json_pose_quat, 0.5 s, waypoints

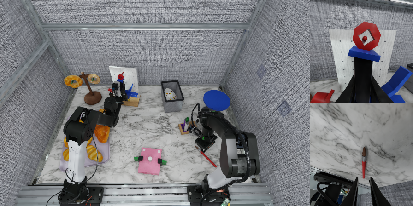R 207 -320 59, -20 -10 -98, 61 -79 -5, 26. L 570 152 184, 97 -16 16, -16 -99 1, 25. Camera -128 -44 878, 63 -1 -78, -1 -100 0
{"right": {"position": [0.207, -0.320, 0.059], "rotation": [0.013, 0.940, 0.322, -0.111], "gripper": 0.026}, "left": {"position": [0.570, 0.152, 0.184], "rotation": [0.063, 0.645, -0.050, 0.760], "gripper": 0.025}}

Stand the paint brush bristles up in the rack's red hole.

{"right": {"rotation": [0.013, 0.940, 0.322, -0.110]}, "left": {"position": [0.593, 0.151, 0.177], "rotation": [0.060, 0.647, -0.057, 0.758], "gripper": 0.000}}
